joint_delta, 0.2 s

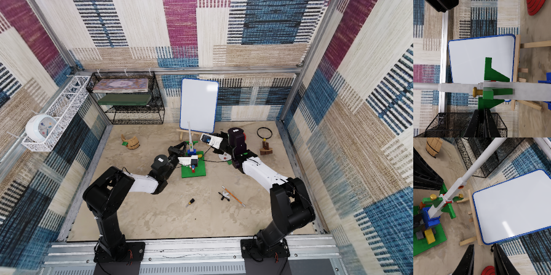R joints 20 91 61 11 -18 -53, 440 -90 217, 72 61 -34, 64 -38 67, 20. L joints -33 109 46 65 -6 91, 438 42 171, 89 -45 1, 1 0 -100, 7. Camera -107 -65 902, 62 -1 -78, -2 -100 -1

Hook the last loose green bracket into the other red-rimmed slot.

R500500500500500500499 L503503494501511501493
